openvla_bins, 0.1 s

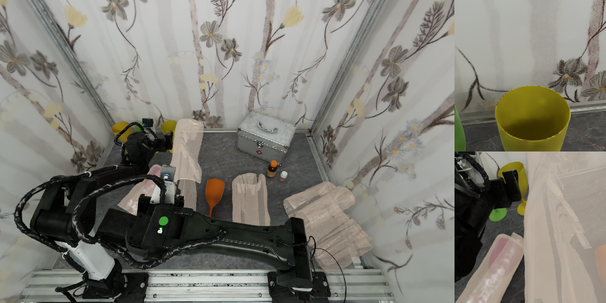R -170 104 528, -14 -42 89, 96 17 23, 4. L -291 -82 829, 14 -63 77, 99 11 -9, 93. Camera 797, 0 -63 -78

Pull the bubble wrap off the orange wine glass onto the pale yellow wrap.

144 125 126 128 135 125 0 137 135 124 113 128 129 254
